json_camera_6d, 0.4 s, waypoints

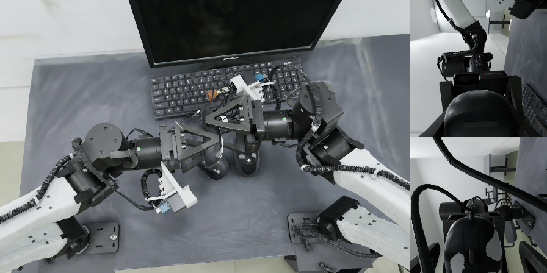R 15 -14 599, -100 6 3, 5 34 94, 90. L 12 16 583, 99 -12 4, 0 32 95, 61. Camera 821, 0 -31 -95
{"right": {"position": [0.015, -0.014, 0.599], "rotation": [-0.041, -0.939, 0.341, 0.051, 0.339, 0.939], "gripper": 0.090}, "left": {"position": [0.012, 0.016, 0.583], "rotation": [0.126, 0.940, -0.316, -0.003, 0.319, 0.948], "gripper": 0.061}}

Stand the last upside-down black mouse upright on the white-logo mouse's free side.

{"right": {"position": [0.013, -0.017, 0.592], "rotation": [-0.058, -0.944, 0.324, 0.044, 0.322, 0.946], "gripper": 0.090}, "left": {"position": [0.012, 0.016, 0.583], "rotation": [0.129, 0.939, -0.319, -0.012, 0.323, 0.946], "gripper": 0.048}}
